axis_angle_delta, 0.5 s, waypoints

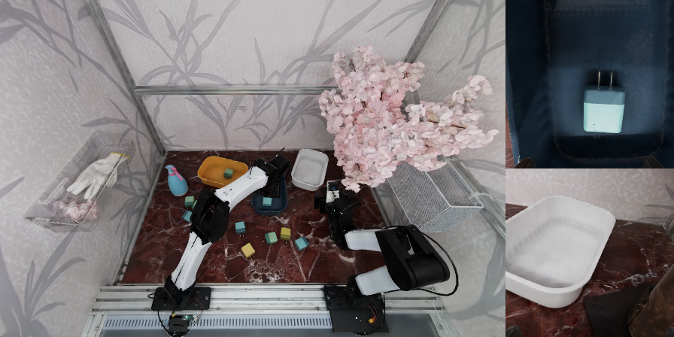R 378 -278 118, 95 -11 -28, -6 -98 20, 93. L 384 -2 103, 28 1 -96, -5 -100 -2, 68. Camera -113 56 879, 64 0 -77, 0 -100 0

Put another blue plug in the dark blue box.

right position: 0.0 0.0 0.0
left position: -10.1 8.0 0.3; rotation: -0.25 -0.26 0.93 15.2; gripper: 6.9
